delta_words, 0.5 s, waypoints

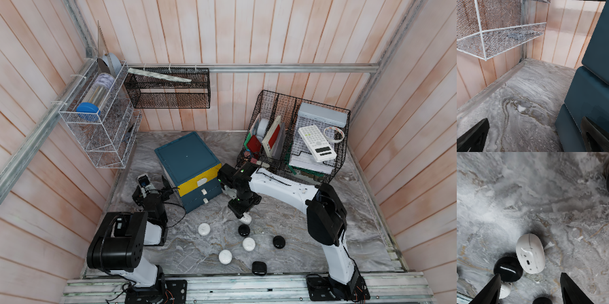R 57 817 369, 1 100 -1, 73 0 68, 62. L -312 778 468, -40 15 90, 91 -7 41, 97. Camera 888, 0 78 63, 100 0 0

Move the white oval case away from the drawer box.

R down 25 tipaway 2 cw 4 tipleft 2 open 1 L right 0 tipaway 0
